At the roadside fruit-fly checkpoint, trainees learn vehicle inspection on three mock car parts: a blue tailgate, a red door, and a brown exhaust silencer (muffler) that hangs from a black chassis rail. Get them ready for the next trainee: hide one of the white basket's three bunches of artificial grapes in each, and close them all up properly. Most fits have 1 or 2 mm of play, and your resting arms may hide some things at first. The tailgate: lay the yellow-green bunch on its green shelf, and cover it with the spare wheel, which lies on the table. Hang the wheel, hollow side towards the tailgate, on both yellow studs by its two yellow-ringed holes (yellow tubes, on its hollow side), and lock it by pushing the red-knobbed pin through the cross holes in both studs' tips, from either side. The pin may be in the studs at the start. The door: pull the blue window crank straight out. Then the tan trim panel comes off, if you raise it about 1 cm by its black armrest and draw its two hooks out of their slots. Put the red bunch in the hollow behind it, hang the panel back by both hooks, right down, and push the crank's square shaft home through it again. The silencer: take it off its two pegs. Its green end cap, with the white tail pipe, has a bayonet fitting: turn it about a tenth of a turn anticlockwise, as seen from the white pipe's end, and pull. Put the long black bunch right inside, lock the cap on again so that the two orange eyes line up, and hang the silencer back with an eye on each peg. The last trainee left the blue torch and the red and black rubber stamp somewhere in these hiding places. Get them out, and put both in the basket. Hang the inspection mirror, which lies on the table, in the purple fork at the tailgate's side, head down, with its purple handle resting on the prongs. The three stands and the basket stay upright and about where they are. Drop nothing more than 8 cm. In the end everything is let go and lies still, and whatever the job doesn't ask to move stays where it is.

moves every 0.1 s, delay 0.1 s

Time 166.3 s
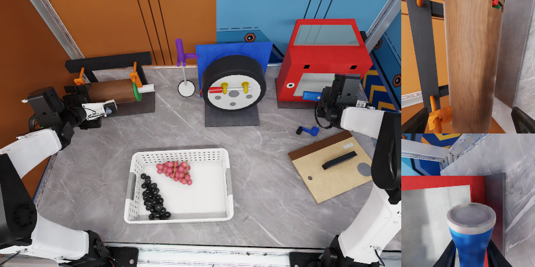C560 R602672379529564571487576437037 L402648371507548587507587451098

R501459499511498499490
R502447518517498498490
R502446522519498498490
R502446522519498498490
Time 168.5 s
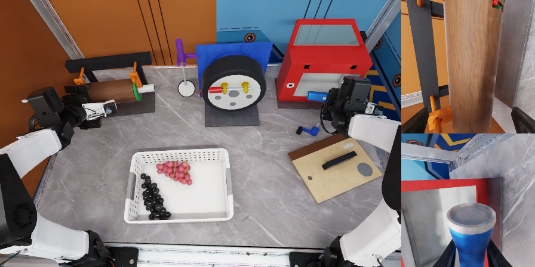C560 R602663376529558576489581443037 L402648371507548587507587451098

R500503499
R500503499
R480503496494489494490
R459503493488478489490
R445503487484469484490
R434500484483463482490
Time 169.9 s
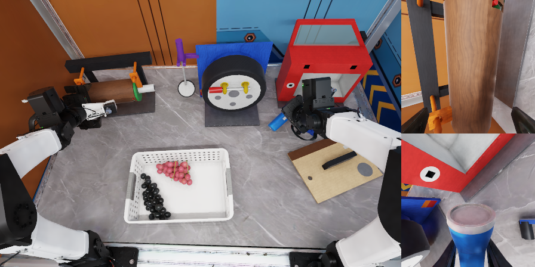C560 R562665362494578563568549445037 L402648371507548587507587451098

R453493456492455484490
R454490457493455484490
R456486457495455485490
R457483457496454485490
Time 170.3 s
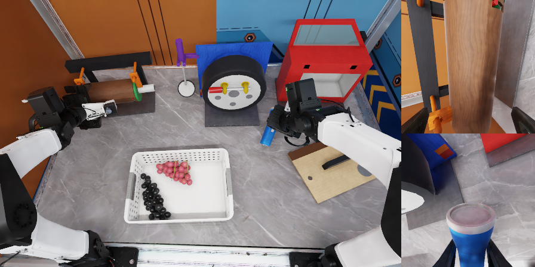C560 R548663352483584552591533476037 L402648371507548587507587451098

R460481456498454486490
R462480456499454486490
R464477456500455486490
R465475455501454487490
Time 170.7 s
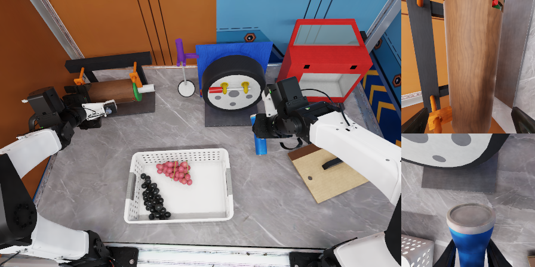C560 R534658342475587543597520516037 L402648371507548587507587451098

R467473455502454487490
R469472454502454487490
R472473452502454487490
R474475450502454487490
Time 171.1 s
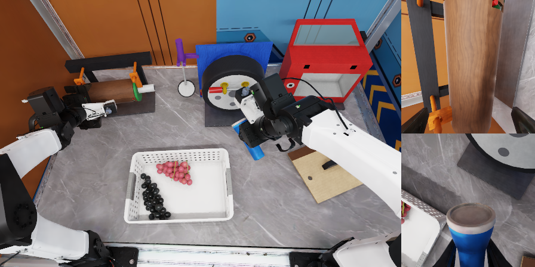C560 R521648332469589534579504561037 L402648371507548587507587451098

R479476447502455488490
R482476446502455488490
R485477446503454489490
R487478446503454489490
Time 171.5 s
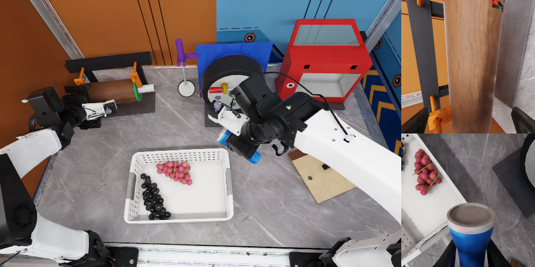C560 R512640320467591525547492588037 L402648371507548587507587451098

R494486458501466492490
R501493470499479495490
R506498481497489497490
R506498485497493498490
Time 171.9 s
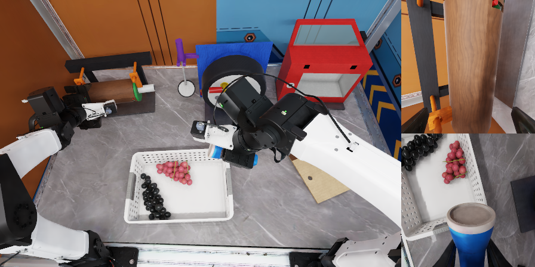C560 R508637313467592520523487596037 L402648371507548587507587451098

R505498486497495499490
R504497487497496500490
R503497490497497500490
R502499493497498500490
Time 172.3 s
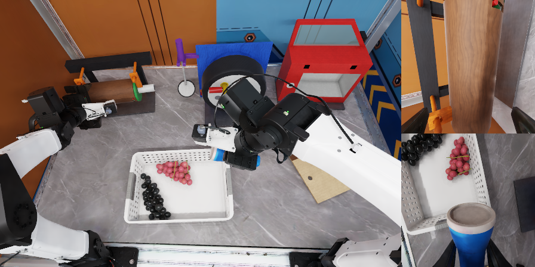C560 R510637311468593518520488597037 L402648371507548587507587451098

R500501496
R499500498
hold
R499500502
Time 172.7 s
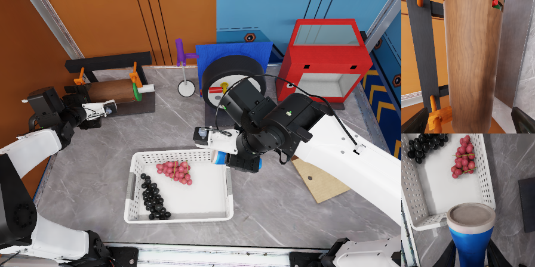C560 R510636309468593515518490598037 L402648371507548587507587451098

R499500502
hold
hold
R500502501
R500502501
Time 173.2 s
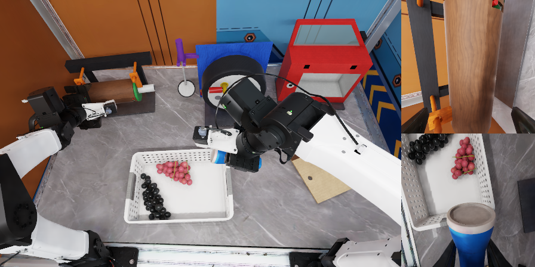C560 R510636310468593515518490598037 L402648371507548587507587451098

R500502501
R500502501
R500502501
R499502500
R499502500
R500502501
R500502501
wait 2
R494499491503488498490
R487497481505475496490
R481501473506465494490
R480505470506459492490
R481519472505458490490
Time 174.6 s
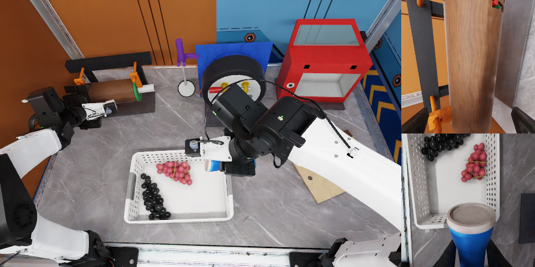C560 R504636304467594511491485598037 L402648371507548587507587451098

R482529475504457489490
R481543477503457488490
R481551479502457489490
R484553483502462491490
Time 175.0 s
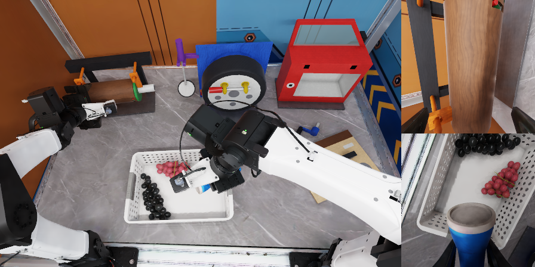C560 R496648297475597501450486585037 L402648371507548587507587451098

R490551485501468493490
R494540489501477495490
R497532492501483497490
R500530494500489498490
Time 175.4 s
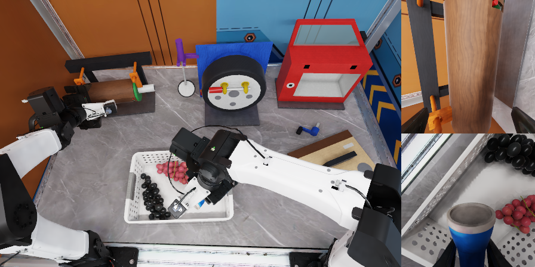C560 R492660294481598496430489571037 L402648371507548587507587451098

R503531494500492498490
R504532494499495498490
R503532495499497498490
R503530495
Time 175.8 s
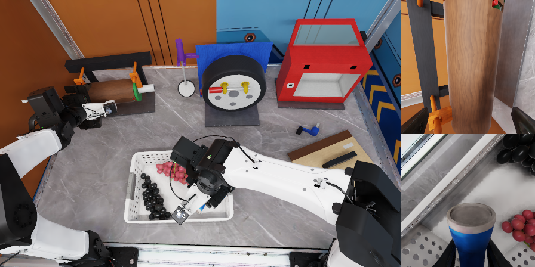C560 R492669294482598496426489566037 L402648371507548587507587451098

R503529495
R504520495
R503512495
R503506495
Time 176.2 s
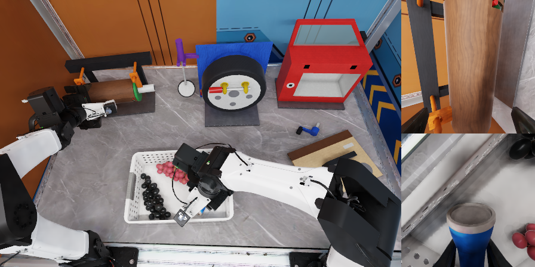C560 R492676294481598496426489566037 L402648371507548587507587451098

R505506494499498498490
R506506493499498497490
R507506493499498497490
R507505493499498497490
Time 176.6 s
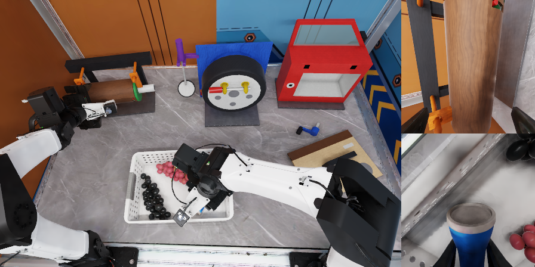C560 R491676294481598496425488565037 L402648371507548587507587451098

R506503496
R504501498499500498522
R503500499499500499522
R503500499500500499520
